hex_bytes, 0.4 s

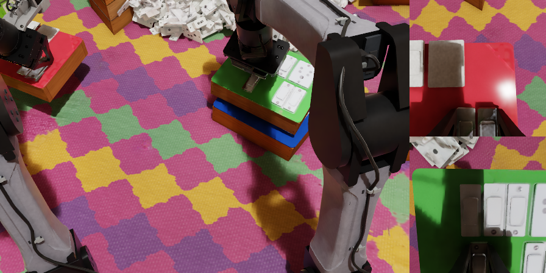R 105 580 524, 16 95 28, 86 0 -51, 21. L -333 577 559, 19 88 43, 92 -1 -39, 46. Camera 710, 0 84 54, 100 0 0

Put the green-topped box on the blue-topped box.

7DC8098647FD80D7F5FFD800800800800800800FC3
